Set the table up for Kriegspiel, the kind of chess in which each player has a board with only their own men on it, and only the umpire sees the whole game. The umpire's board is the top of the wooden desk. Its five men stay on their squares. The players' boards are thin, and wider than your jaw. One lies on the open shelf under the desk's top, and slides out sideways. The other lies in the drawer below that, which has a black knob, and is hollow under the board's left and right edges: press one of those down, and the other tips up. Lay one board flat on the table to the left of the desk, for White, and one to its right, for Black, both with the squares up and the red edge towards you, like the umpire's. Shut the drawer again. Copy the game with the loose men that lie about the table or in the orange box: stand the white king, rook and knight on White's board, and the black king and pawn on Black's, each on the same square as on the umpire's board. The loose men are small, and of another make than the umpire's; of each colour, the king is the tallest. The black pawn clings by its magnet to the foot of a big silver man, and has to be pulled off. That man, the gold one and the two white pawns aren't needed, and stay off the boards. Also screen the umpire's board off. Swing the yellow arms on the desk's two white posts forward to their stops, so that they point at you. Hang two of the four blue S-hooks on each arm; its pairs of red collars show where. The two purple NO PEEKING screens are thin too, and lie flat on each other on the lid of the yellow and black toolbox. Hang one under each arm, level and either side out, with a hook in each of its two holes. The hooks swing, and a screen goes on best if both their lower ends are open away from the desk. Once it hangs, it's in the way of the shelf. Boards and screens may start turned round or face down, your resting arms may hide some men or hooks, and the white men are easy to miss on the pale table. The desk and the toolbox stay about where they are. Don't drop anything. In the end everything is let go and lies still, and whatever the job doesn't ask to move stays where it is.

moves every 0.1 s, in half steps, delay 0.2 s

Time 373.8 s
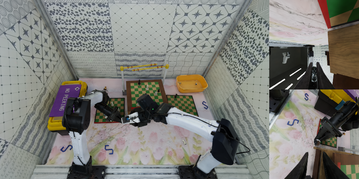C551 R494678338435575513475463589035 L484696344579551465544494589009

R481510511508504507500
R460520524515508511500
R457536517513506509500
R467554508506504502500
R482548503
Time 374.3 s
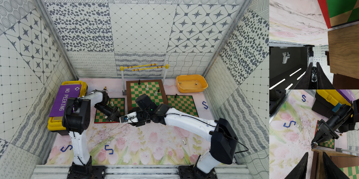C551 R490678340433572517478458588035 L484696344579551465544494589009

R490536501500502498500
R496524498
R502518496
R506516496
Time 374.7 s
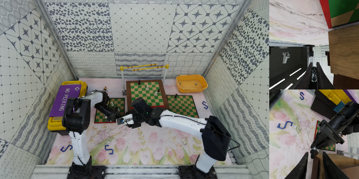C551 R486683340432571519479456587035 L484696344579550464544494589009

R508518497
R508518497
R508518497
R508516497
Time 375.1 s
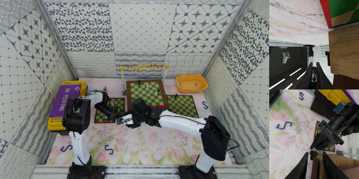C551 R485683341432571520479456587035 L484696344579550464544494589009

R506512496
R504508498
R502504500
hold
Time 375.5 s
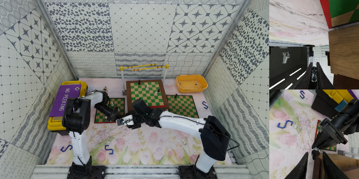C551 R486685340433572519478457588035 L484696344579550464544494589009

hold
R500500500500500500465
R500500500500500500465
R500500500500500500484
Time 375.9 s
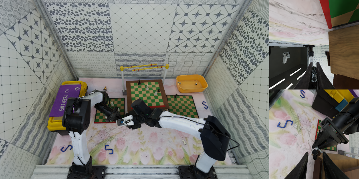C551 R486686340433572519478457588026 L484696344579551464544494589009

R500498502500500500493
R500498502500500500493
R500498502500500500493
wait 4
R510488497
R519476491498500498493
R525468488
R529460482
R529456482
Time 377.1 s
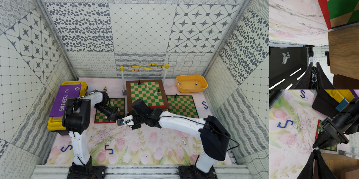C551 R487686340433572519478457588008 L483697344578551465544494589009

R523450487502500502493
R514456493
R508462497504498504493
R506466498504498504493
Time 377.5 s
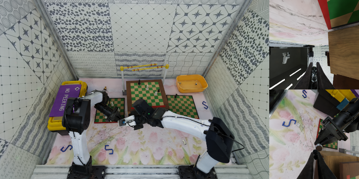C551 R490683338435574517477459589008 L483697344578551465544494589009

R504466498504498504493
R502466498506498506493
R502464498506498506493
R500466500506498506493
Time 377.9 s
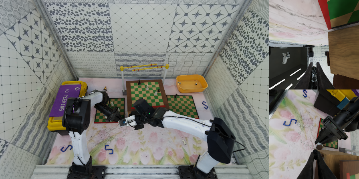C551 R491683337436575517477460589008 L483697344578551465544494589009

R500476500504498504493
R500490500
hold
R500506496
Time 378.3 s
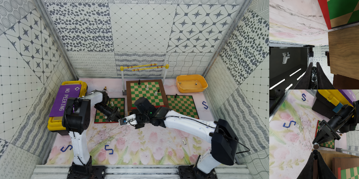C551 R491678338433572519478457587008 L483697344578551465544494589009

R500506498
R500504498
R500504498
R500504498
R500504498
R500504498
R500504498
R500504500
R548496507488524503493
R593486516478548505493
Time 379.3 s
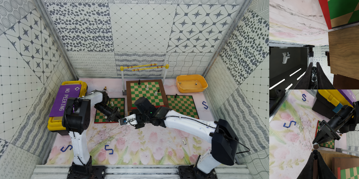C551 R491678337433572518478457587008 L483697344578551464544494589009

R643492521470570504493
R665496525466580504493
R673518525462584502493
R675540523458584497493
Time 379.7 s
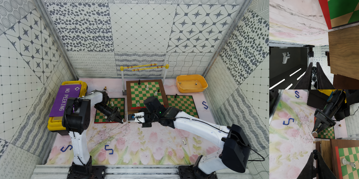C551 R505676340436572526498465594008 L483697344578551464544494589009

R673552523456586495493
R673556525456586495493
R668548531460588497493
R666542537464590500493
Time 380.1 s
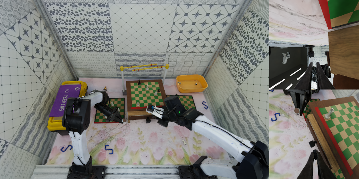C551 R534679345449577538539482590008 L483697344578551464544494589009

R657546546464590500493
R653554556464592498493
R646560566462592498493
R641556577464594498493
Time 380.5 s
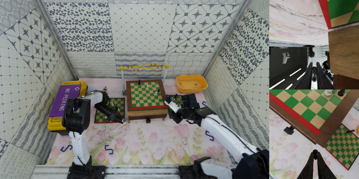C551 R561684352468584544577496564008 L483697344578551464544494589009

R639548585468596498493
R637546585470596496493
R633550579470598496493
R632556573470598496493
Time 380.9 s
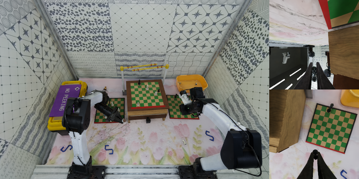C551 R583693364487592538598505521008 L483697344578551464544494589009

R624560564470598496493
R618564560472598496493
R601560555478592497493
R587556552482586497493
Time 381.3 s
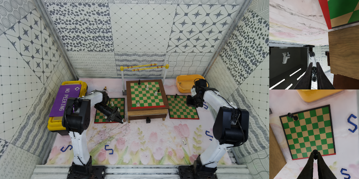C551 R602700379502596528596505474008 L483697344578551464544494589009

R560546534486564497493
R541540521490546495493
R524544500490528495493
R516550495492516493493
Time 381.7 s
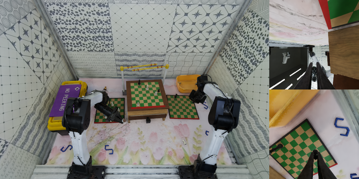C551 R613707389510597521580504441008 L483697344578551464544494589009

R514544495492510493493
R514538495494508494493
R513534489492506493493
R513532487490506493493
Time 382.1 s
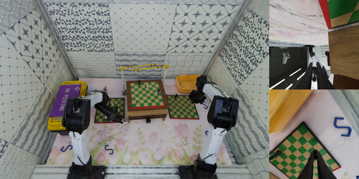C551 R614709390511597520576505435008 L483697344578551464544494589009

R511532485490506493493
R511530487490506493493
R511528487490504493493
R507518490494502496493
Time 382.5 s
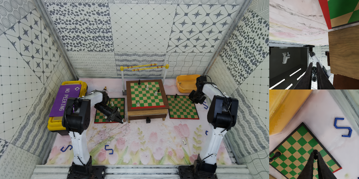C551 R614710390512597520575504434008 L483697344578551464544494589009

R504508494
hold
R500496502
R500496502
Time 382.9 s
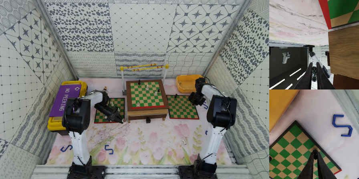C551 R615714389514598516574500433008 L483697344578551464544494589009

R498496502
R498496502
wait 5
R498502502
R498508506
R498508504
R498508504
R498508502
R498510500
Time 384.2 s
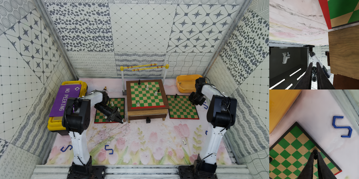C551 R616714389515597517574500433008 L483697344578551465544494589009

R500510500498500500529
R500508500498500500529
R500508498498500500521
R500508498
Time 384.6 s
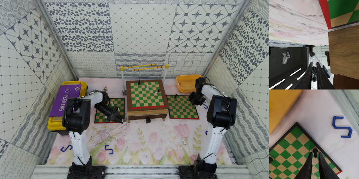C551 R616714389515597517574501433024 L483697344578551465544494589009

R500506500
R500504500
hold
hold
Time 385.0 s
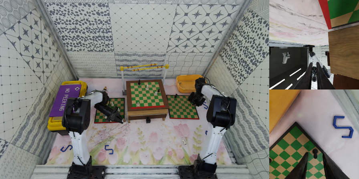C551 R616715389515598517574500433035 L483697344578551465544494589009

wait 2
R496482494498500500500 L493510492524520508491
R495468486496500502500 L487522481547540513491
R491454483 L482530471565554520491
R491440487 L482536463573564523491
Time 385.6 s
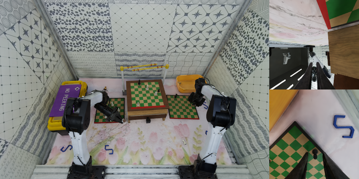C551 R616715389514598515574500433035 L483697343577553464547491588009

R492424501 L480542465573568523491
R491412509510498499500 L478544473575568523491
R491418513512498499500 L477546477573568523491
R492434507510498499500 L477544480575566525491
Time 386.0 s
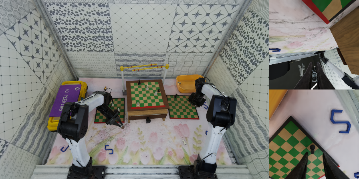C551 R615713386514598511574497433035 L482698336561570464571471564009

R494448504508498499500 L479540487575566523491
R494456504508498499500 L480538493575566523491
R494458504508498499500 L482536499573568523491
R496456506508498499500 L484534503573568523491
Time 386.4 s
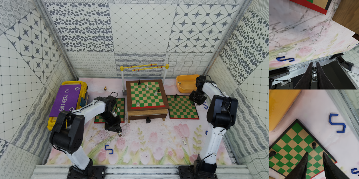C551 R615709387514598512574498433035 L480701328544586472589463526009

R496462506508498499500 L486532507571568525491
R498472506 L489530511571568525491
R500488504 L496528524569570524491
L500526532566570526491
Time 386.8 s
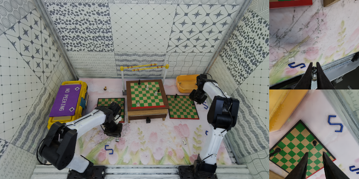C551 R614704388514598515574500433035 L478704322528595487594470483009

R500504500 L515522549557566524491
L528518560551560519491
L530524562539542513491
L528532556530528508491
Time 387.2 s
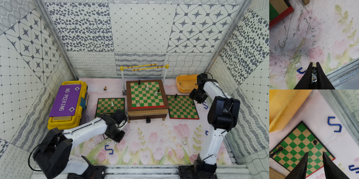C551 R614703388514598516574500433035 L479707321516599503583488446009

L521536547522514503491
L514538537516508501491
L506536524512504503491
L499534514508502505491
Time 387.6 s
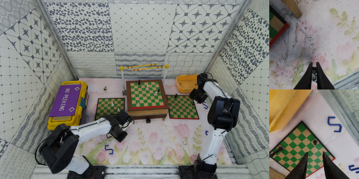C551 R614703388514598516574500433035 L481711325513599509575496434009

L499524516510502505491
L501518518510500503491
L503516518510500503491
L505514518510500503491
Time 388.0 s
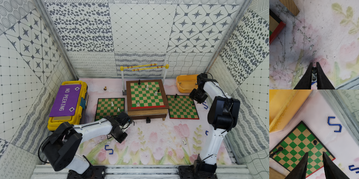C551 R614703388514598516574500433035 L481714325512599509574497433009

L503514518510500503491
L503514518508500503491
L503512514508500501491
L503506512506502500491
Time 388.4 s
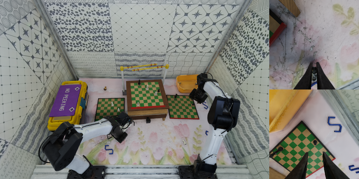C551 R614703388514598516574500433035 L481715325512599510574498433009

L503502508
L504500504
hold
hold
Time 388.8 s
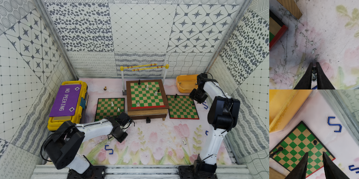C551 R614703388514598516574500433035 L481716327511598513574501433009

hold
L500498498498500500519
L500498498498500500519
L500498498498500500516
hold
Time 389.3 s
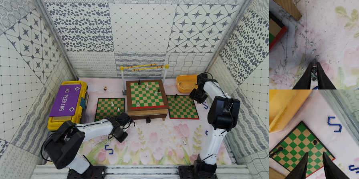C551 R614703388514598516574500433035 L481716327512598514574501432019

hold
hold
hold
hold
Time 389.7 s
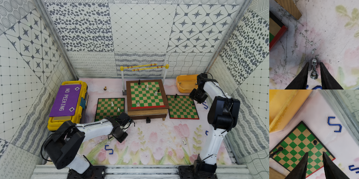C551 R614703388514598516574500433035 L481716327511599513574501432027

L502498504
L502498504
L502498504
hold
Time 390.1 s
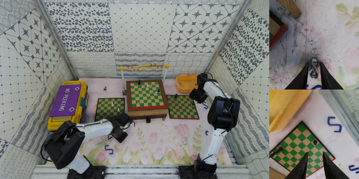C551 R614703388514598516574500433035 L481716327511599513573501432027

hold
R479494459488482501495 L489470489498498504500
R457484419478462503495 L476440474493498508500
R434484371466446506500 L472404472502496504500
R420474345459440507500 L472382470510494499500
R416470338461438512500 L464366466516492493500
